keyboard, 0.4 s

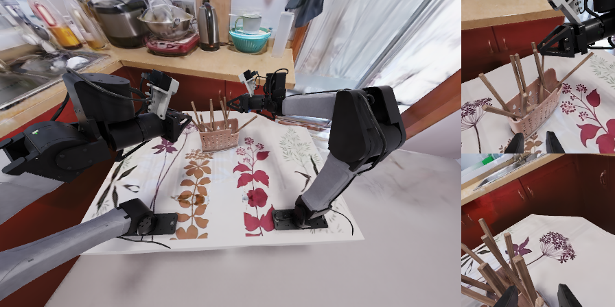R 10 332 504, -93 23 30, 36 37 86, 35. L -128 258 312, 48 39 78, 85 0 -53, 21. Camera 563, 2 82 58, 100 -3 0

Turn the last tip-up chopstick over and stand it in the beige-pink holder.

R> x35 L> z31
